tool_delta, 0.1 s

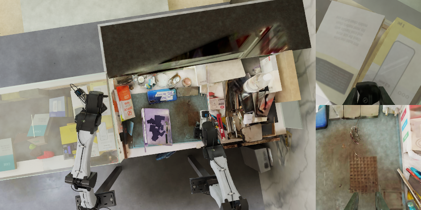R 214 1222 -40, -12 86 49, 99 10 7, 24. L -305 1122 48, -26 92 29, 79 3 62, 30. Camera 1298, 0 100 4, 100 0 0

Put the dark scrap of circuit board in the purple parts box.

R500500500500500500499 L463532439487506507470
